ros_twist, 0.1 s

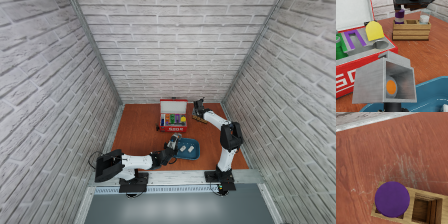R 504 -224 136, 67 -22 -71, -31 -95 0, 52. L 209 0 165, 83 -49 -26, -50 -87 2, 14. Camera -124 69 906, 63 -1 -77, -2 -100 0

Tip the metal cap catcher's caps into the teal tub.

right_twist: {linear: {x: 0.000, y: 0.000, z: 0.000}, angular: {x: 0.00, y: 0.00, z: 0.00}}
right_gripper: {position: 0.053}
left_twist: {linear: {x: 0.000, y: 0.000, z: 0.000}, angular: {x: 0.00, y: 0.00, z: 0.00}}
left_gripper: {position: 0.000}
